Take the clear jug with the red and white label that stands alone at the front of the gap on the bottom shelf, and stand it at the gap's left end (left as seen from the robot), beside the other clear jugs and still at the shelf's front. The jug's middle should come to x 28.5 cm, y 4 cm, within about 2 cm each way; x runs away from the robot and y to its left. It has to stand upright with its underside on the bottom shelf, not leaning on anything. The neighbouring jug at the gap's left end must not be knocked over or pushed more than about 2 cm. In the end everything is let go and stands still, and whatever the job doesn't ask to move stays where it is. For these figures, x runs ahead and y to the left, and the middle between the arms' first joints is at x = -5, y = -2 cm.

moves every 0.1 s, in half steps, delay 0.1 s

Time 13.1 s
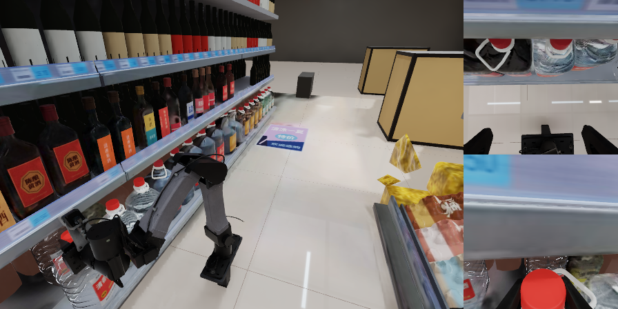C526 R393614369413501549549492587038 L387599270454586520538499592092

R497492497495498504490
R497494497
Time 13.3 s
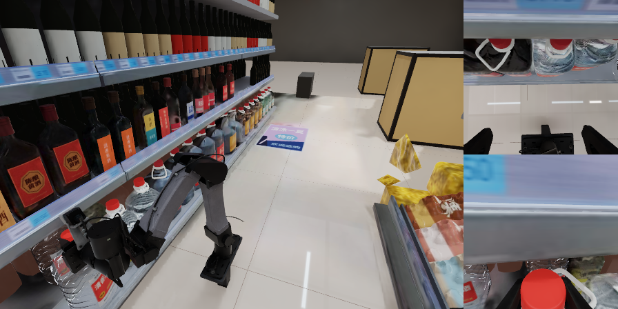C526 R393613369413501549549494587038 L387599270454586520538499592092

R498496494
R499496496
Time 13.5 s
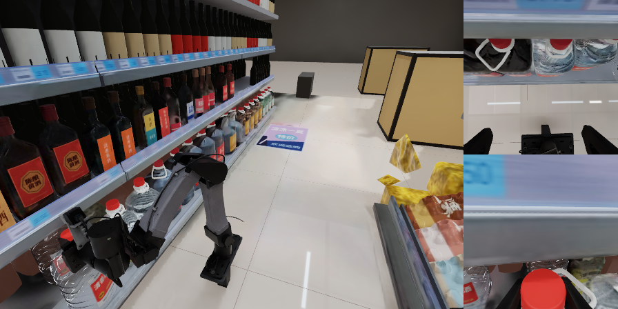C526 R393613368413501549549495587038 L387599270454586520538499592092

R499498496
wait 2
R496502495
R495506493
R489510483
R483516474
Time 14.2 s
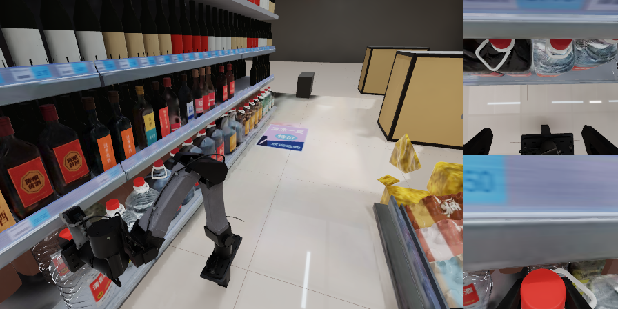C526 R393612368413500549549496587038 L387599270454586520538499592092

R474520461
R466530447
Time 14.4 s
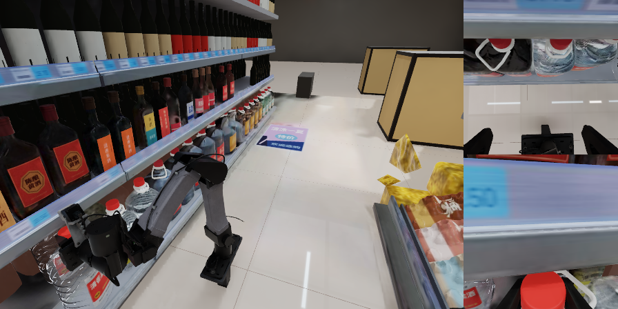C526 R392610368413500549549498587038 L387599270454586520538499592092

R458544437506498493490
R456552432510496492490
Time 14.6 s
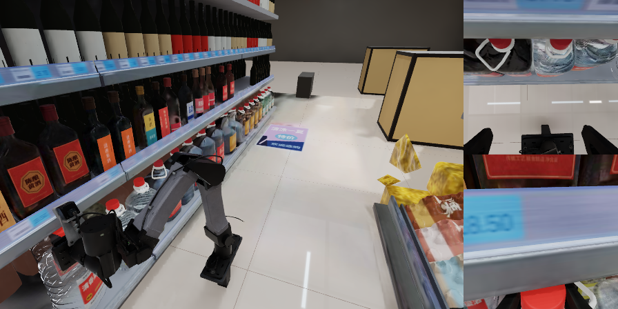C526 R390607365414499550550501586038 L387599270454586520538499592092

R455554436511496489490
R458552443511498489490
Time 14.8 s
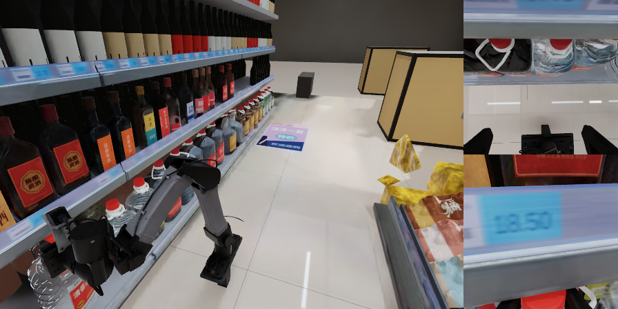C526 R387608361413499550550502587038 L387599270454586520538499592092

R465550456511498489490
R470552462513498489490
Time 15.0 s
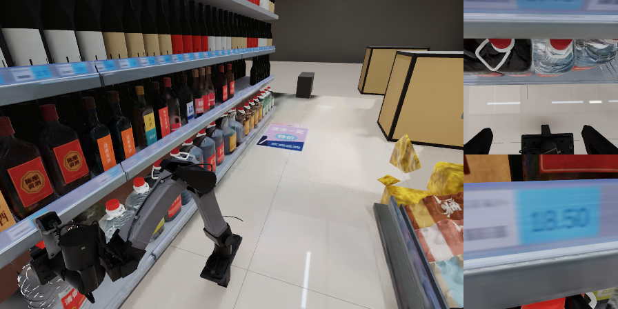C526 R385608357413499550550503587038 L387599270454586520538499592092

R471554466513498489490
R471554466513498489490
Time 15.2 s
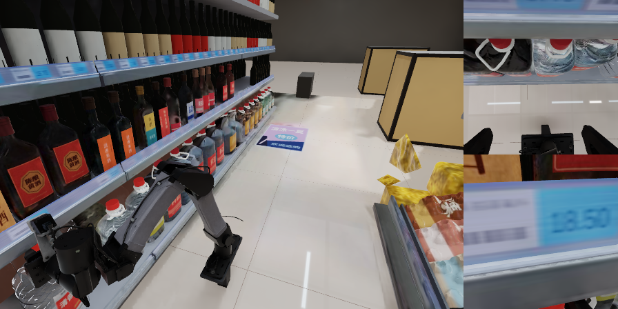C526 R383608356414499550550503586038 L387599270454586520538499592092

R476552471513496489490
R479556474515496488490
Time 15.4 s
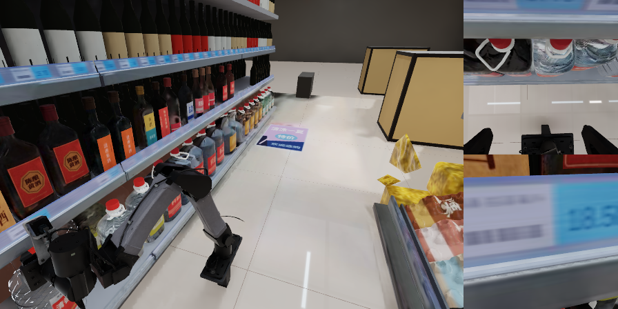C526 R382609355414499551551503586038 L387599270454586520538499592092

R481560475515496488490
R481562475515496488490
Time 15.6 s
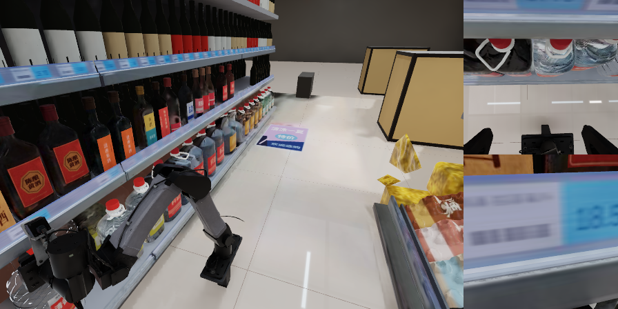C526 R382609354414498551551503586038 L387599270454586520538499592092

R482566477513496489490
R486564480511496489490
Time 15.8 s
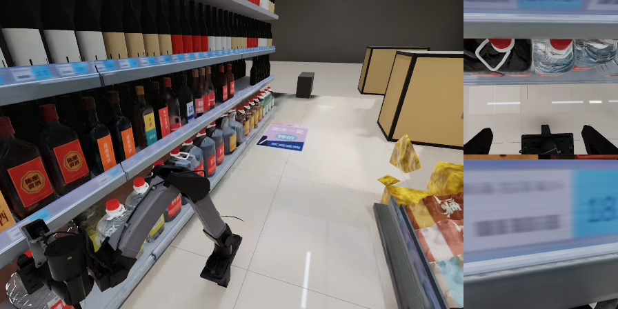C526 R381610354414499551551502586038 L387599270454586520538499592092

R486558482511496489490
R486554482510496492490
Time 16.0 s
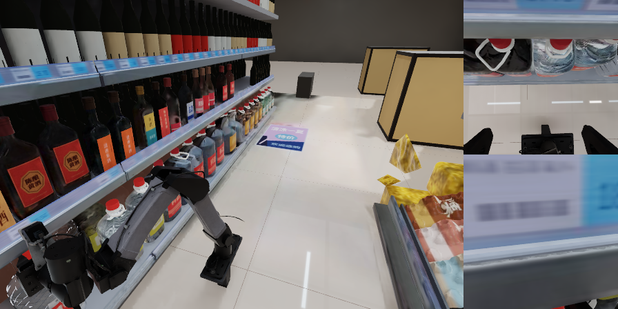C526 R381611354414499551551501586038 L387599270454586520538499592092

R486554482510496492490
R487554484510496492490
R489552483510496492490
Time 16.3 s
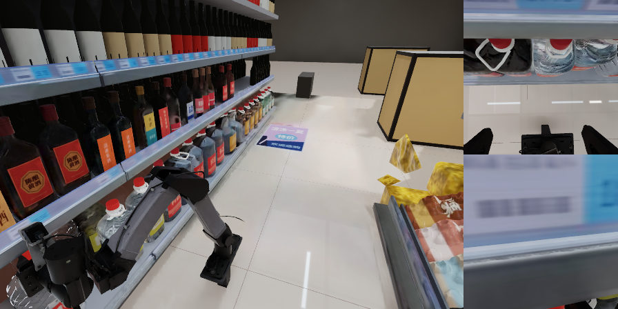C526 R381611354414499551551501586038 L387599270454586520538499592092

R489550483510496492490
R490546485510496492490
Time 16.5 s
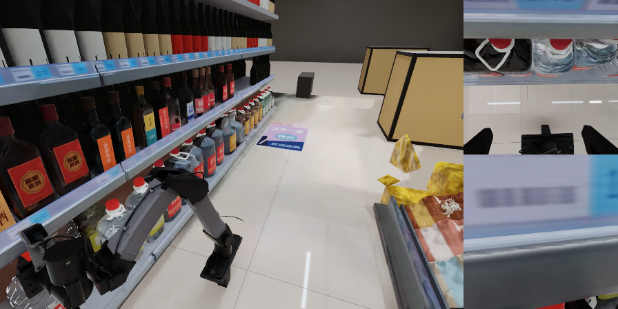C526 R381613353414499551551500586038 L387599270454586520538499592092

R493534488508496493490
R497514493505496496490
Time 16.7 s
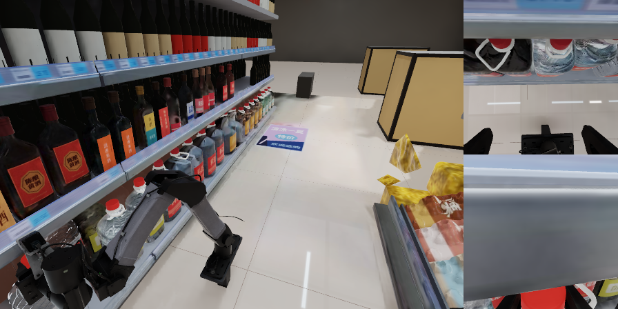C526 R380616352414500550550498586038 L387599270454586520538499592092

R500510496
R500510496
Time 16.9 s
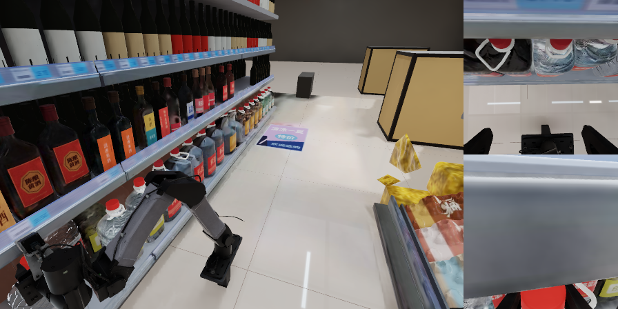C526 R380616352413500550550497587038 L387599270454586520538499592092

R501510497
R501510497
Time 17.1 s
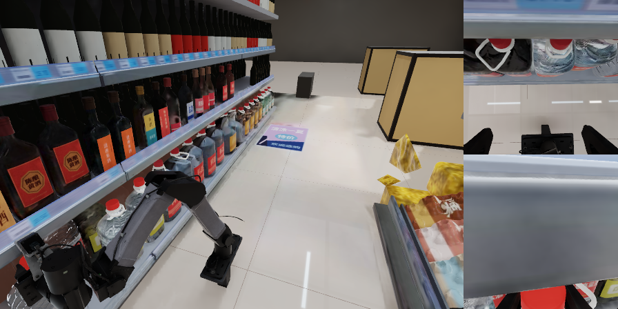C526 R380616352413500549549497587038 L387599270454586520538499592092

R502510499
R502510499
R502510499
R502510499
R500510500
R500510500
R500510500503500497531
R500510500503500497531
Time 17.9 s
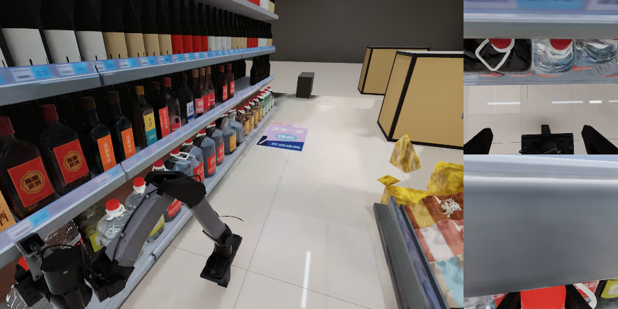C526 R379616352413499549549498587039 L387599270454586520538499592092

R501510502503500497527
R503544507516502485500
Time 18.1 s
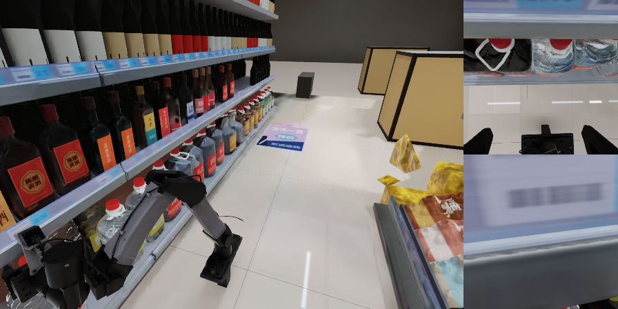C526 R379611351412497548548507588067 L387599270454586520538499592092

R501562508520504479500
R501560508520504479500
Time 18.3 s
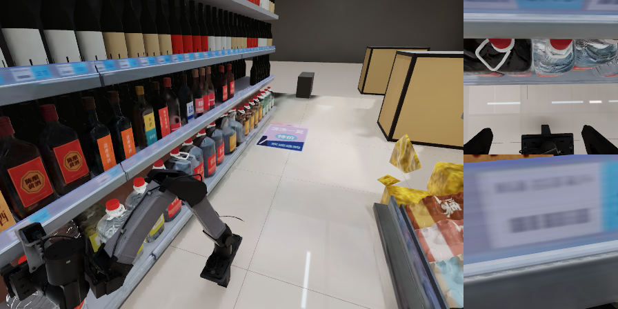C526 R379610351412497548548509588068 L387599270454586520538499592092

R500556506520504479500
R507548502520502481500
